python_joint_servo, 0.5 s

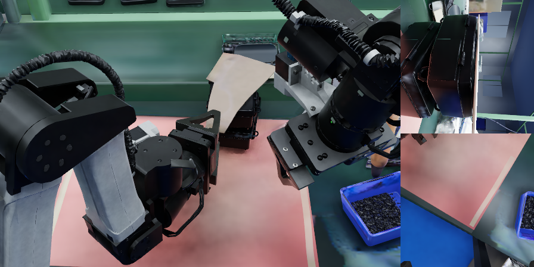R joints 45 68 73 -77 5 14, 177 -103 220, 30 17 -94, 50 -87 0, 85. L joints -41 110 22 83 -17 -92, 344 27 103, 91 -40 -9, 9 -3 100, 59. Camera -249 1 704, 70 5 -71, 4 -100 -4
right.servo_j([0.790, 1.178, 1.277, -1.336, 0.091, 0.250])
right.gripper.move(0.085)
left.servo_j([-0.715, 1.920, 0.383, 1.444, -0.298, -1.601])
left.gripper.move(0.059)

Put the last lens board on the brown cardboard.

right.gripper.move(0.086)
left.servo_j([-0.764, 1.569, 0.230, 1.171, -0.335, -1.634])
left.gripper.move(0.060)
